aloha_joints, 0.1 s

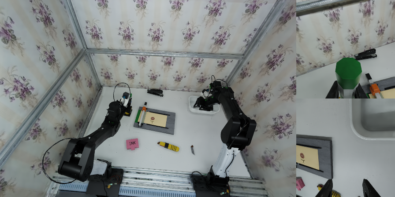R joints -3 116 108 -70 -20 8, 435 -263 165, 22 33 -92, -9 -93 -36, 43. L joints -11 77 37 33 4 11, 415 216 240, 96 -26 -13, -28 -94 -19, 24. Camera -127 58 889, 65 4 -76, 7 -100 1
[-0.184, 1.348, 0.639, 0.576, 0.078, 0.198, 0.25, -0.056, 2.024, 1.880, -1.222, -0.351, 0.131, 0.46]

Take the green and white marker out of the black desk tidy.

[-0.289, 1.337, 0.563, 0.647, -0.003, 0.271, 0.18, 0.005, 1.957, 1.866, -1.329, -0.438, 0.248, 0.47]
